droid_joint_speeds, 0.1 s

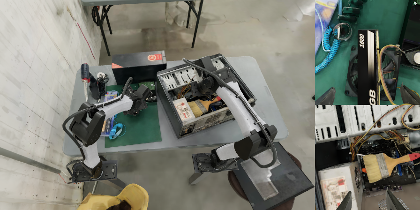R joints 20 80 87 -74 6 13, 293 -222 249, 42 4 -91, 10 -99 0, 44. L joints -40 108 72 -40 -23 -55, 341 111 56, 44 16 -89, 31 -95 -2, 91. Camera -187 -2 979, 50 -3 -87, -7 -100 -1

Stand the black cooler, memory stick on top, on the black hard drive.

[0.00, 0.00, 0.00, 0.00, 0.00, 0.00, 0.51, 0.27, 0.26, 0.50, -0.29, 0.45, 0.52, 0.00]
